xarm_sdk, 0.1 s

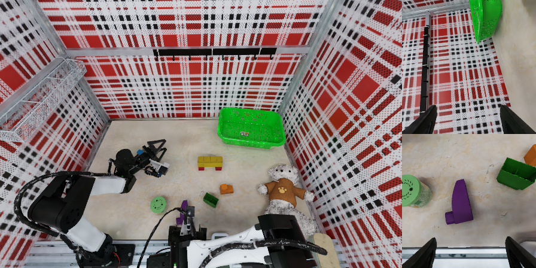R 75 -13 101, 64 5 -77, -4 -99 -10, 82. L 405 112 167, 70 -72 -5, 9 15 -99, 73. Camera -52 -69 805, 64 0 -77, -1 -100 -1
right.set_servo_cartesian([75.2, -13.3, 101.3, -172.8, -39.2, -7.1])
right.set_gripper_position(745)
left.set_servo_cartesian([405.0, 112.4, 166.9, -92.7, 9.5, -136.2])
left.set_gripper_position(663)

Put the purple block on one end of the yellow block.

right.set_servo_cartesian([60.3, 4.2, 82.2, -178.2, -48.2, 5.7])
right.set_gripper_position(749)
left.set_gripper_position(668)
